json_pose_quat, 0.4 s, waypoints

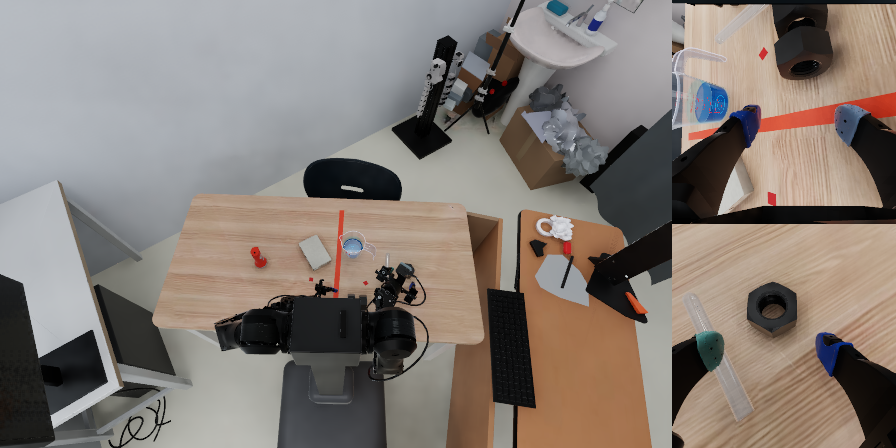R 283 -249 53, 62 -45 -64, -59 -81 -1, 75. L 195 0 52, 34 -73 -60, -78 14 -61, 62. Camera -163 -38 1292, 47 3 -88, 2 -100 -2
{"right": {"position": [0.283, -0.249, 0.053], "rotation": [0.130, 0.860, -0.284, 0.405], "gripper": 0.075}, "left": {"position": [0.195, 0.000, 0.052], "rotation": [0.061, 0.483, -0.753, 0.443], "gripper": 0.062}}

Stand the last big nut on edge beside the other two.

{"right": {"position": [0.283, -0.250, 0.054], "rotation": [0.131, 0.859, -0.283, 0.405], "gripper": 0.076}, "left": {"position": [0.212, 0.042, 0.063], "rotation": [-0.061, 0.458, -0.804, 0.375], "gripper": 0.063}}
